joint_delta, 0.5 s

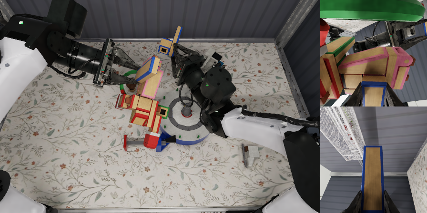R joints 30 100 50 56 2 95, 445 -54 256, 88 47 12, 6 14 -99, 31. L joints -17 100 101 -65 64 -96, 310 48 312, -8 -92 -39, 90 -24 36, 31. Camera 3 4 709, 49 -2 -87, -1 -100 2

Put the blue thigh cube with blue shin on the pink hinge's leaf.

R550438442626507509469 L497525524439552440469
